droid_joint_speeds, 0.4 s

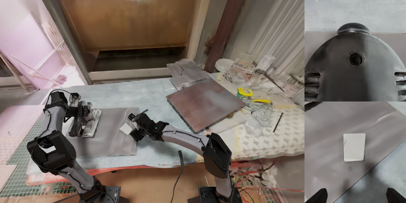R joints 56 116 94 -23 2 2, 316 136 137, 42 55 -72, 79 -61 -1, 78. L joints 29 106 95 -47 17 20, 433 504 171, 57 -1 -82, 4 -100 5, 83. Camera -54 19 825, 66 2 -75, 1 -100 -2

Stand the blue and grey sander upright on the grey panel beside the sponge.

[0.01, -0.33, -0.24, -0.08, 0.09, 0.08, 0.15, 0.00, -0.06, -0.05, -0.03, -0.05, -0.01, 0.49]
